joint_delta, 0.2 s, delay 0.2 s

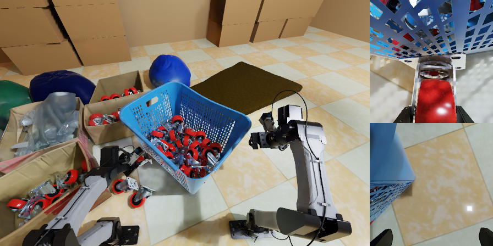R joints -13 78 98 -83 -7 -11, 279 -350 297, 46 2 -89, 1 -100 -2, 92. L joints -1 64 39 -23 20 46, 304 248 123, 61 -35 -71, -71 -65 -29, 48. Camera -90 13 833, 68 -4 -73, -4 -100 1

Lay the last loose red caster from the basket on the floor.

R500500500500500500501 L494539454554476491457
